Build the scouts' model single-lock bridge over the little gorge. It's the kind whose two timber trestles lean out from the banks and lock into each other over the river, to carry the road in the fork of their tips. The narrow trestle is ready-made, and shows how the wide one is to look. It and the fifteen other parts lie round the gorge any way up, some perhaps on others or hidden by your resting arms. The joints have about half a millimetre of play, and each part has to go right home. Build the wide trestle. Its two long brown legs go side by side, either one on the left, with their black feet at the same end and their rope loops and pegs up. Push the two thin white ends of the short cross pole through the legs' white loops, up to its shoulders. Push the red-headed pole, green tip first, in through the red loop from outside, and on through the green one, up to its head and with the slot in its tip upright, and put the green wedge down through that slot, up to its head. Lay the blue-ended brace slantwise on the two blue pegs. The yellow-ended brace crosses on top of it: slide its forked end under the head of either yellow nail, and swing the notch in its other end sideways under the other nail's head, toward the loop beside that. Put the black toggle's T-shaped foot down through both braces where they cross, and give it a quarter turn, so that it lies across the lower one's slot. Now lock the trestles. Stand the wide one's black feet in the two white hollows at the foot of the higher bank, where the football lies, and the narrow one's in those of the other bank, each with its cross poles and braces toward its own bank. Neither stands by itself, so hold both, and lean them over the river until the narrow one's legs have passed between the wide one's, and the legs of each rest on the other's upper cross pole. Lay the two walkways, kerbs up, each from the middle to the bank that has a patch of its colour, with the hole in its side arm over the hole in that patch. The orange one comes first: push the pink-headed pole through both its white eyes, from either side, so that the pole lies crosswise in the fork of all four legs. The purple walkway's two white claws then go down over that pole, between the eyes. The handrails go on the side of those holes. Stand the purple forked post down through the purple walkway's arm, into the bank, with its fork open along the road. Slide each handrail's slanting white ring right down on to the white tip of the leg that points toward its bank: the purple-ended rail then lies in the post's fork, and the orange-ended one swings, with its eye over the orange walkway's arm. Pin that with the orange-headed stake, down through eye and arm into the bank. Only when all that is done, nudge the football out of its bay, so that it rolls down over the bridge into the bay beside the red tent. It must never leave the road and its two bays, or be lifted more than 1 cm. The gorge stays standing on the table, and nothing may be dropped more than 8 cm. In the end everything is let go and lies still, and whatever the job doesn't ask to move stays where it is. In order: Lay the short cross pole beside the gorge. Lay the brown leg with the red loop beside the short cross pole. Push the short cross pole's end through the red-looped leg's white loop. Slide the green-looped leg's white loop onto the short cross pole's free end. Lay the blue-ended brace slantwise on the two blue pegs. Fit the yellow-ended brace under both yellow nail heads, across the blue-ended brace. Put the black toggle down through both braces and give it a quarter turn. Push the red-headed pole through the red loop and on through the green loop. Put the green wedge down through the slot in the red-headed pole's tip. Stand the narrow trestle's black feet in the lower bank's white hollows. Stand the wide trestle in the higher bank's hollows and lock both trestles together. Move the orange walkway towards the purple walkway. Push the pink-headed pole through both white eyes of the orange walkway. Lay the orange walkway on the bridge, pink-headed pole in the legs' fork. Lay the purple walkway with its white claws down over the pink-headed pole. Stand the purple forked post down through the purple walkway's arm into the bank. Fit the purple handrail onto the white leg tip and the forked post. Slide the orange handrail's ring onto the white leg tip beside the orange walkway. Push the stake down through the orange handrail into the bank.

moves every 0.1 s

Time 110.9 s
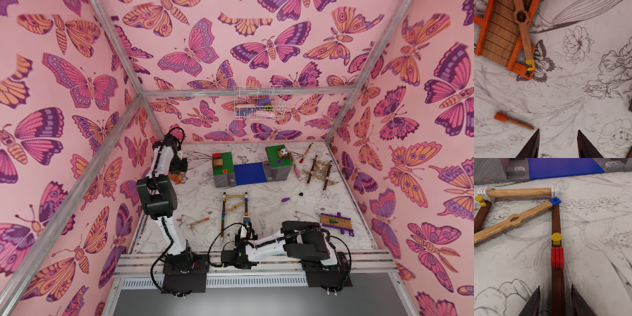C551 R506718318503550587600501496029 L420696382504599517598493517035

L457527556517489498500
L464526552515491499500
L475519544514494500500
L481512540514496500500
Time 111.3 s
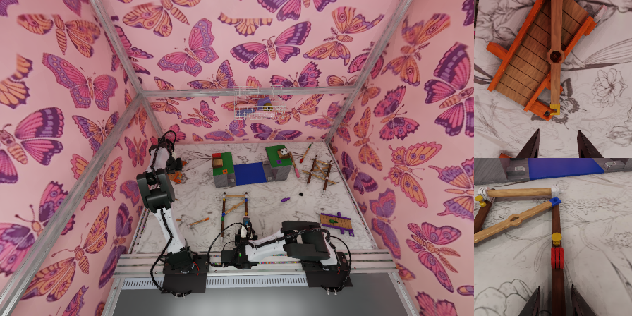C551 R506718318503550587600501496029 L410707392503597522596491527035

L488502530512498500500
L492495524511499500500
L495492520510500500500
L497492517509500500500
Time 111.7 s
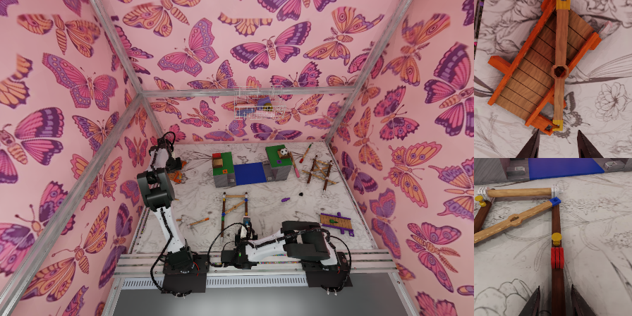C551 R506718318503550587600501496029 L408709395502597525595490528035

L497493516508500500500
L497493515508500500500
L497493513507501500500
L497495510505501501500
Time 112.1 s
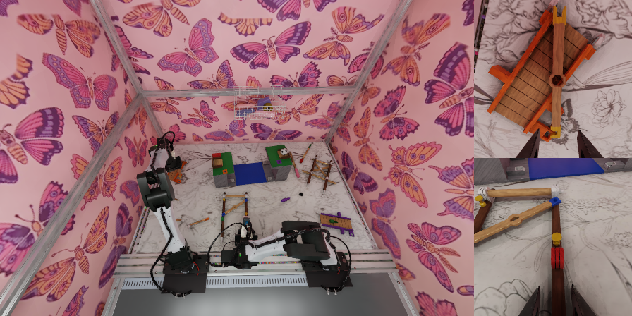C551 R506718318503550587600501496029 L408708398503595530595489528035

L498496506503500501500
L499497503
L500498501
hold
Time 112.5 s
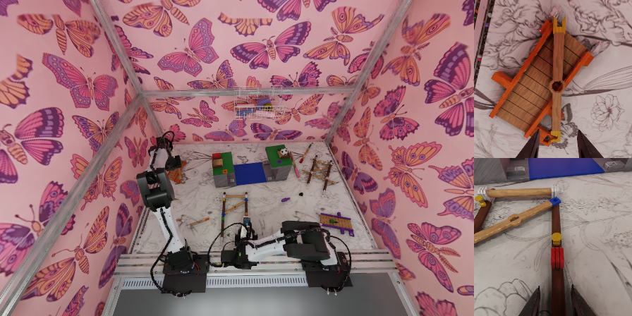C551 R506718318503550587600501496029 L407707399502595532595488527035

L503504502499501501500
L505509505499502502500
L503517506498502503500
L501523506497501504500
L501522504497501503500
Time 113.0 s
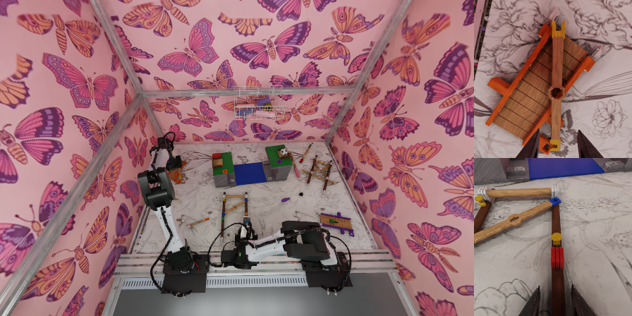C551 R506718318503550587600501496029 L407710401502595532596489527035

L501520502497501503500
L500516501497501502500
L500517499497501502500
L501519498496501502500
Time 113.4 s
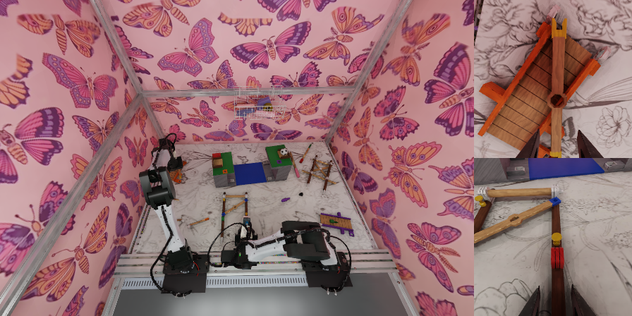C551 R506718318503550587600501496029 L407713402501595532596490527035

L502517497497501502500
L500515499498500502500
L500514501
L500515500497500502500
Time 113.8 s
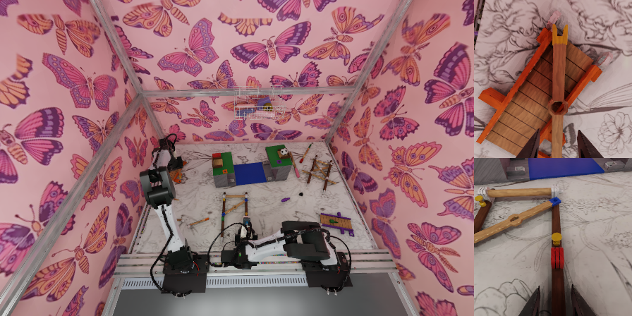C551 R506718318503550587600501496029 L406715403500595533596490527035

L500515498497500502500
L500511498497500502500
L501507498
L501508498
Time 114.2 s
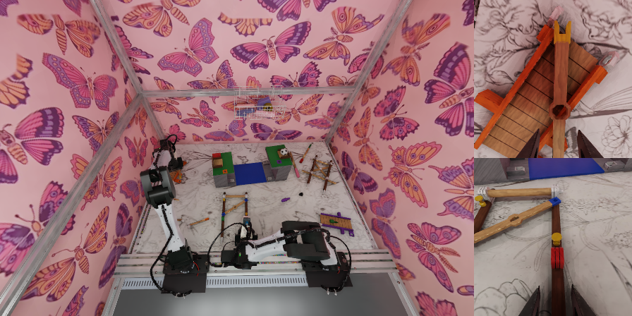C551 R506718318503550587600501496029 L406716403500595532596491527035

L501508498
L501508498
L501507498
L501504498
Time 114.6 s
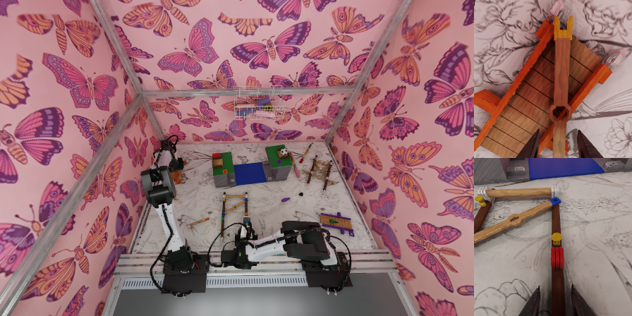C551 R506718318503550587600501496029 L406718403499595531596492527035

L501502498
hold
L500501499500500500464
L501501499500500499464
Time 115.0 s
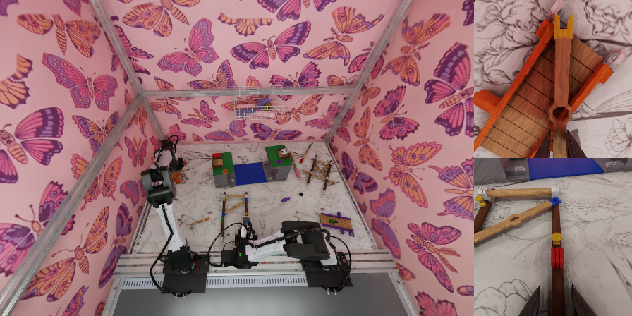C551 R506718318503550587600501496029 L406718403499595530596493527012

L501501499500500499486
L501501499500500499489
L501501499500500499489
L501501499500500499489
L501491500501501500490
L502481502502501500490
L501473501
L501465501
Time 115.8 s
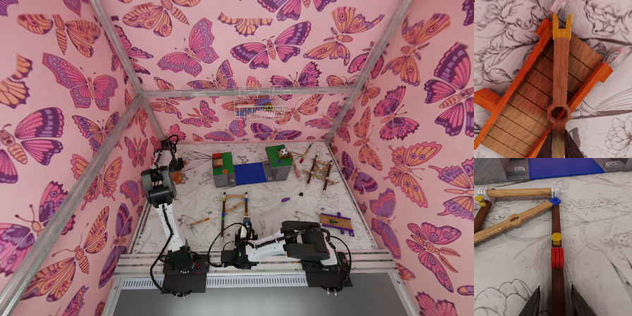C551 R506718318503550587600501496029 L406717403499595530596493527011

L501462500501500500490
L501463498
L501471497
L502478496
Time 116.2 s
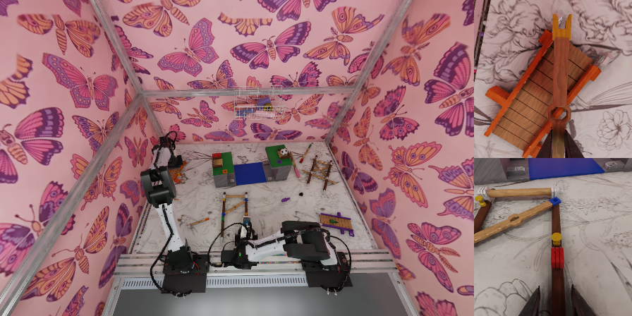C551 R506718318503550587600501496029 L406712403499596529596493527011

L501479497
L501479499
L500479501
L500478501
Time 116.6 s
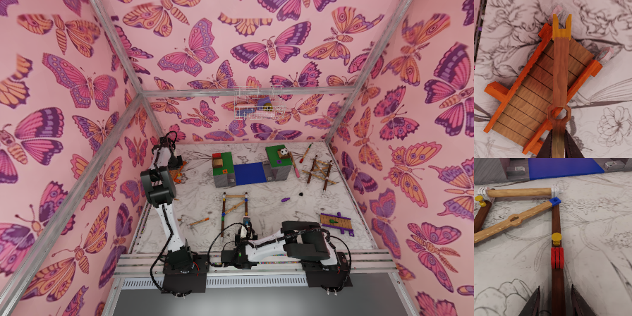C551 R506718318503550587600501496029 L406712402499596528596493527011

L500479502
L500482502
L500488501
L500496500
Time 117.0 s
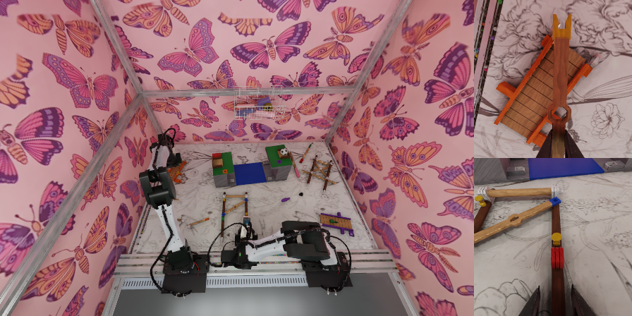C551 R506718318503550587600501496029 L406706403498595531596493527011

L501503499
L501505499
L501504500
L500504500
L500504500
L500504500
L500504500
L500504500
L500504500
L510489498499506500490
L520475497500512501490
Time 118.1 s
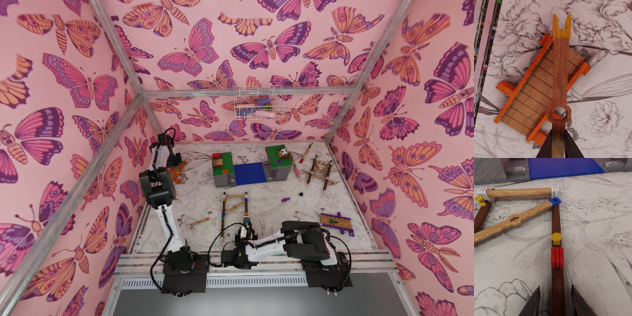C551 R506718318503550587600501496029 L407705402499595530596493526011

L536458491500521503490
L549444485501529504490
L558435475501535505490
L560433469502539505490
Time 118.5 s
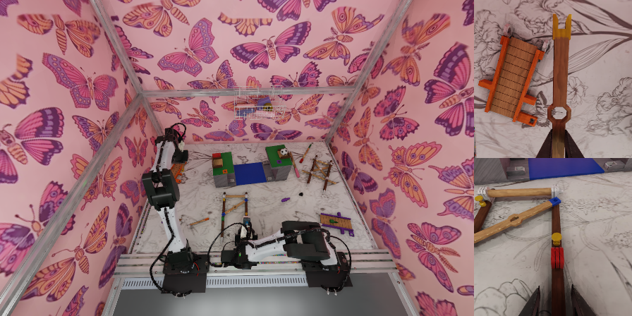C551 R506718318503550587600501496029 L422692399505595530600496498011

L561445459499543505490
L561459452496546505490
R503500500 L559472448495548505490
R506500501 L557480446495549505490
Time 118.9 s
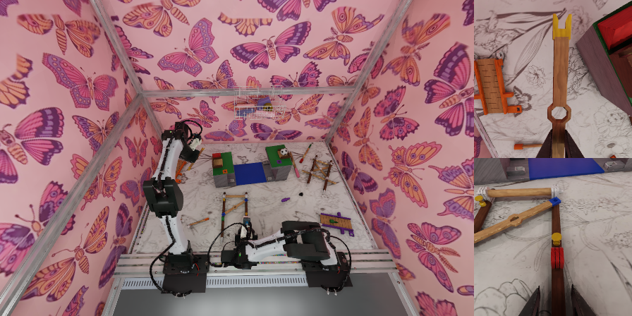C551 R506718318503550587600501496029 L442678387513596526589501454011

R504500500 L553489444495550505490
R501499500 L550493446496550504490
R497497500 L547501448497550504490
R497497500 L545507450497550503490
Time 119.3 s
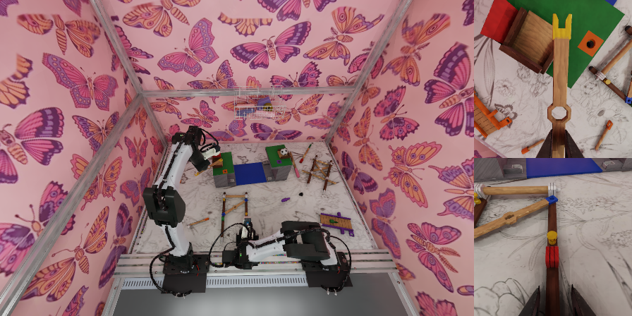C551 R507719318504550587600500496029 L458675371519597515556502417011

R497497500 L542518452497550502490
R497497500 L540524454497551501490
R497497500500500502491 L538537458498550500490
R497497500500500501491 L538545463499550499490
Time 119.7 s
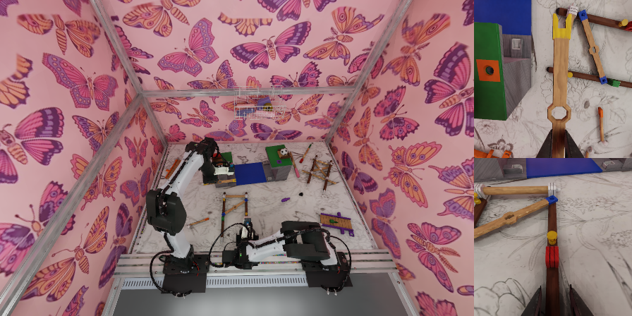C551 R507719318504550587600500496024 L471684356520598499509497400011

R498497500500500501488 L534557468499546497490
R498497500500500501493 L531565474499543496490
R498497500500500501490 L523562481500534496490
R499497500500500501493 L519558487501528496490
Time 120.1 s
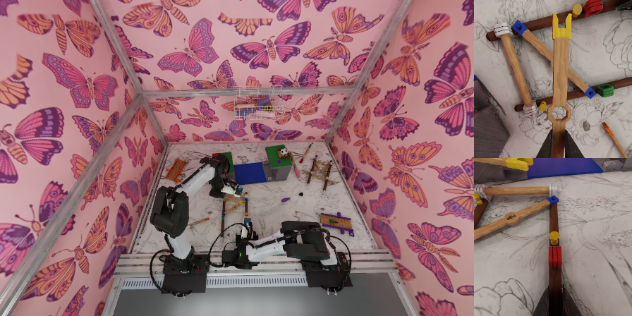C551 R507719318503550587600500496012 L478703346518598488469494405011

R499498500500500501487 L514547493501520496490
R499498500500500501488 L511538495501514496490
R500498500500500501488 L508524497500509497490
L505515497499505497490
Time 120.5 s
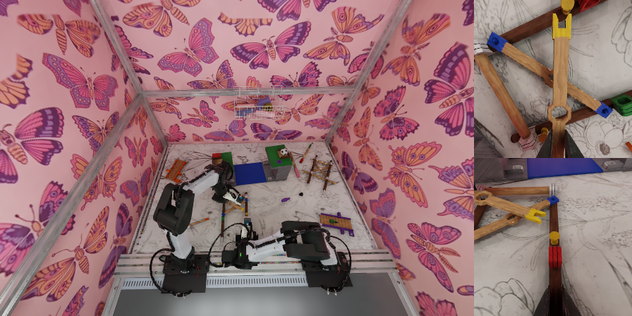C551 R507719318503550587600500496012 L481712346519598489456499410011

L503510495498503498490
L501510493496502499490
L500510491495502500490
L500509491495502500490
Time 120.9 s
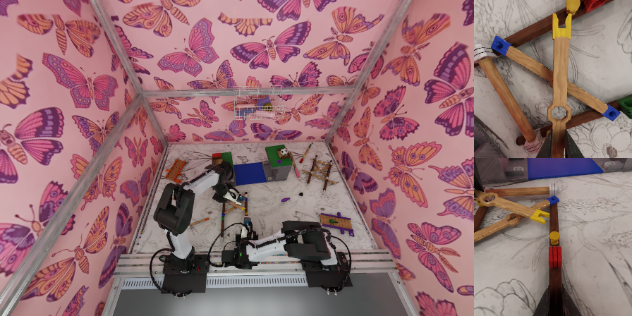C551 R507718318503550587600501496012 L482712347520597490454500411011

L499508491495501500490
L499506493496501500490
L499503495
L499501497
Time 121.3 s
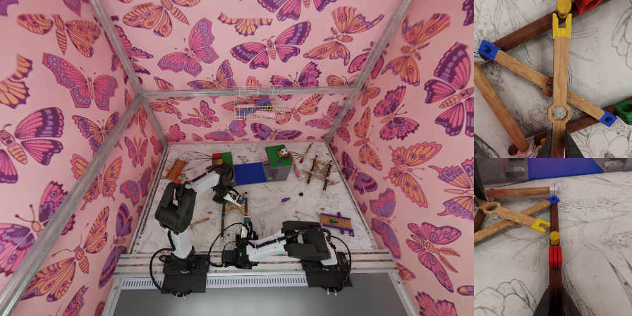C551 R506718318503550587600501496012 L482714345520597487453497412011

L499500498
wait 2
L498502501501499500490
L496505502502498499490
L496505501
L500504502
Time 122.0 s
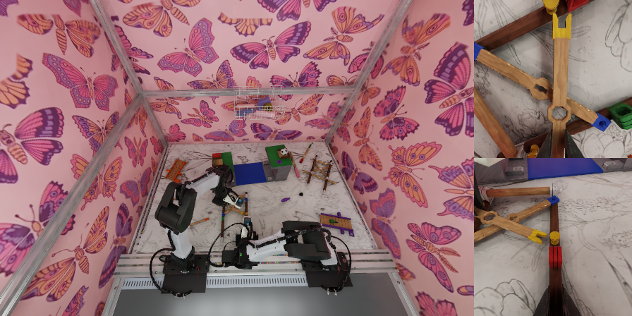C551 R507718318503550587600501496012 L481717343519597485453495412011

L504502505503500498490
L506502505503500498490
L505502504
L503502503
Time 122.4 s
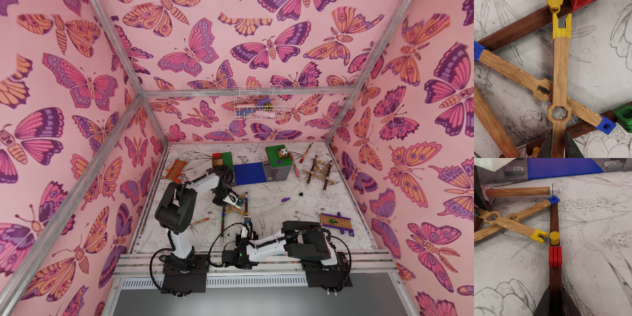C551 R507718318503550587600501496012 L481717343520597486453497412011

L502501503
L502500503
L502500503
L502500503
L502500502
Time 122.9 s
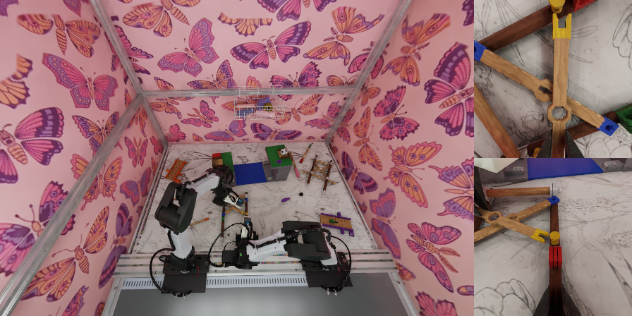C551 R507718318503550587600501496012 L482717344521597487453498412011

L502500502
L501500501
hold
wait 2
L501501499
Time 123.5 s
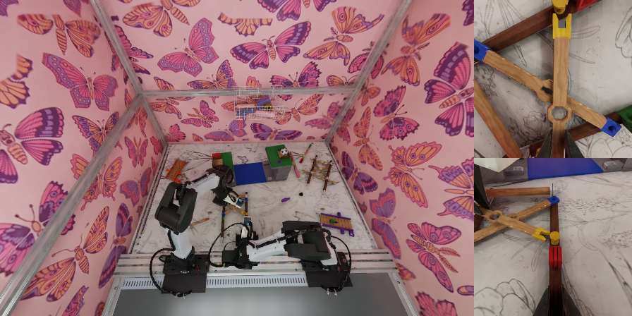C551 R507718318503550587600501496012 L482717344521597487453499412011

L502502499
L502501500
L502500500
hold
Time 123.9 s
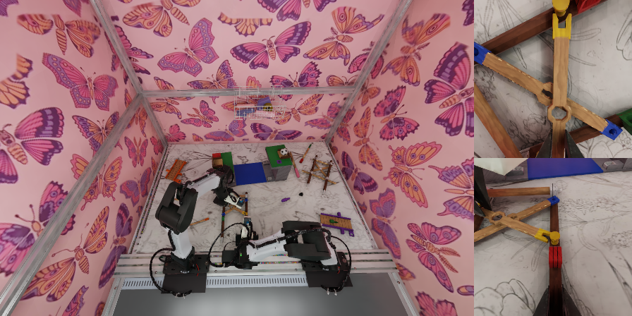C551 R507718318503550587600501496012 L483718344521597487453498411011

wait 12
L503497500502500500490
L505496499
L507496498
L506497498
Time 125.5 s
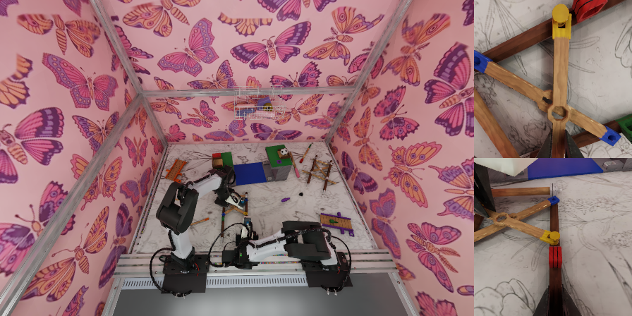C551 R507718318503550587600501496012 L484718343521597487453498412011

L505497499
L505498499
L503500499501499499490
L501502500500499498490
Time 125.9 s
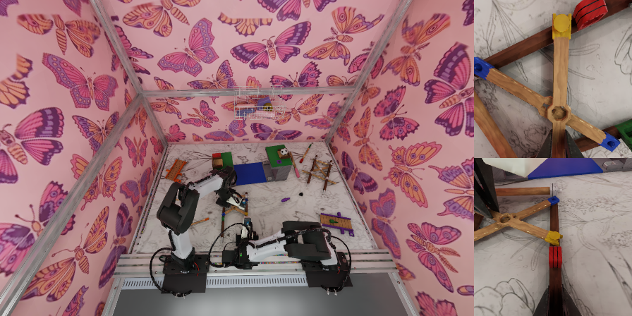C551 R507718318503550587600501496012 L486718343521597487454498411011

hold
hold
hold
hold
hold
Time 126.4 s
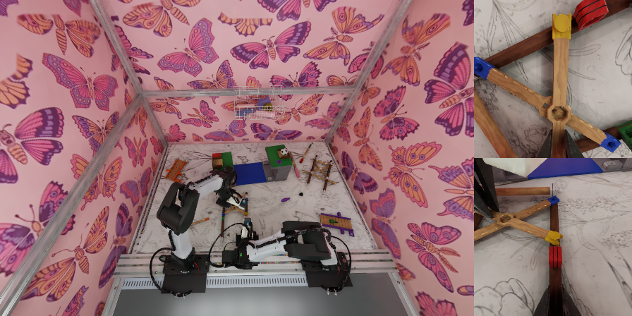C551 R507718318503550586600500496012 L486718343521597487454498411011

hold
hold
hold
hold
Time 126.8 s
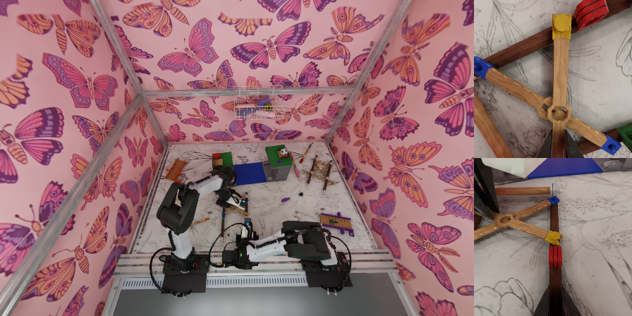C551 R507718318503550586600500496012 L486718342523596487454499411011

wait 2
L502498503501501500490
L504498505501502500490
L504498505
L503498504501503500490
L502498502501504501490
L502498502501504501490
L502498502501503501490
L502498502500503501490
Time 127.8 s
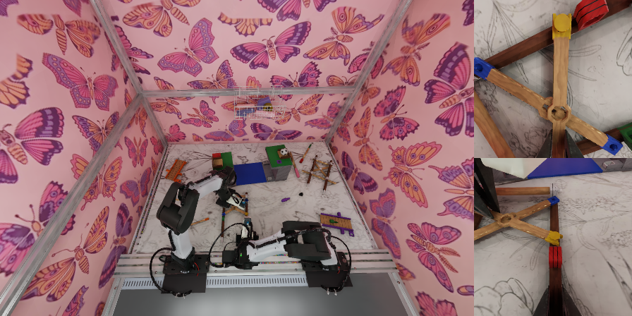C551 R507718318503550586600500496012 L486718343523596487453499412011

L502498502500503501490
L502498502500503501490
L502498501
L502498501
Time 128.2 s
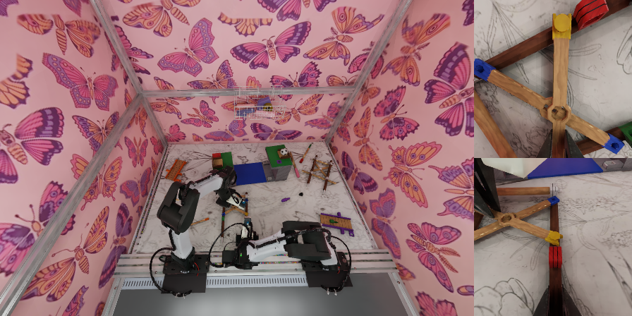C551 R507718318503550586600501496012 L486718343522597487452499412011

hold
hold
hold
hold
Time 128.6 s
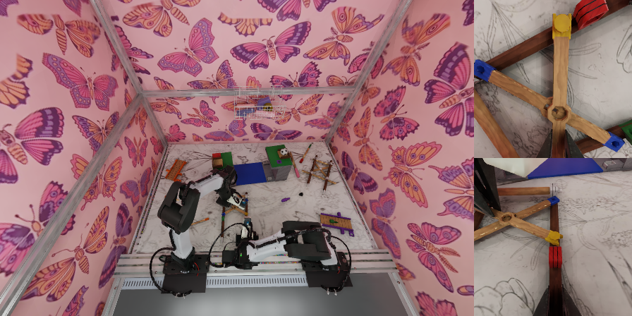C551 R507718318503550586600501496012 L486718343521597487451499413011

hold
L499502499
L497504499499499499490
L499503499
L500502500500499498490
hold
hold
hold
L500502499
L500502499
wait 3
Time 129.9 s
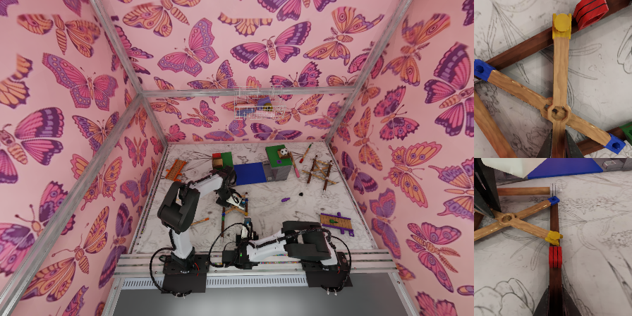C551 R507718318503550586600501496012 L486718343523596486452499413011

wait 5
L503500501500502500490
L505499503501503500490
L505499503501504500490
L506499503501505499490
L506500503501505500490
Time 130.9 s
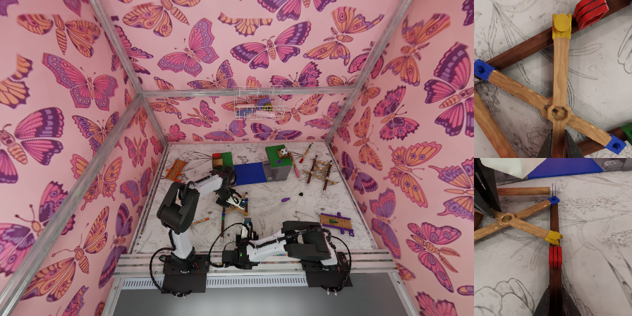C551 R507718318503550586600501496012 L486718343523596487451500413011

L506500504501506500490
L506500504500506500490
L506500504500507500490
L506500504500506500490
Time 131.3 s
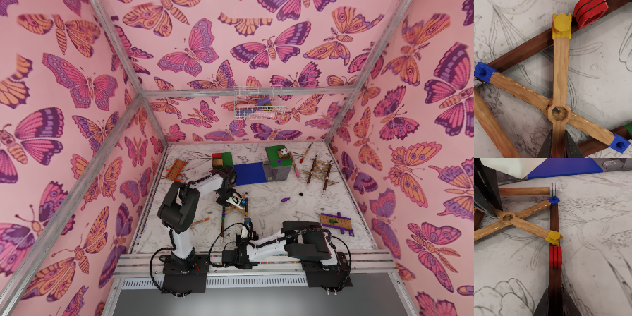C551 R507718318503550586600501496012 L487718344523596487448501414011

L505500503500506500490
L505500503499506500490
L505500503499506500490
L505500502499506500490
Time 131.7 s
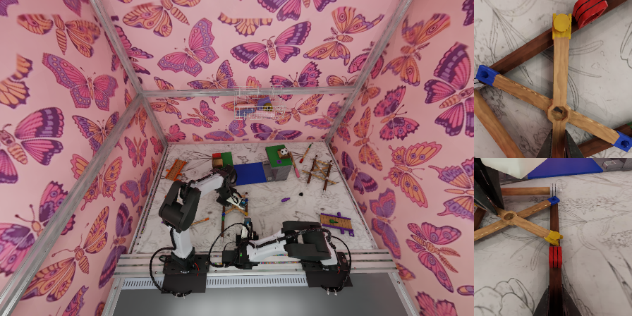C551 R507718318503550586600501496012 L487718345523596487445501416011

L504500502499505500490
L504500501499504501490
L504500501499504501490
L503500501498503501490
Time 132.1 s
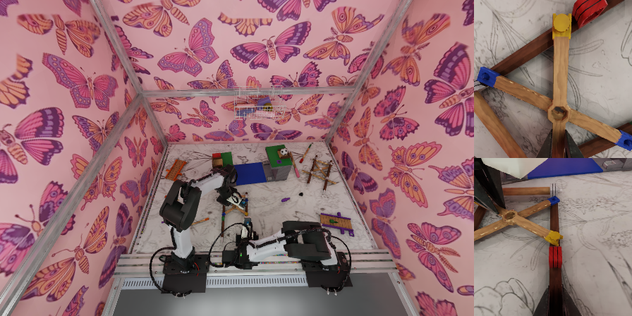C551 R507718318503550586600501496012 L487718345522596486443501418011

L503500500
L502500499
L502500499
hold
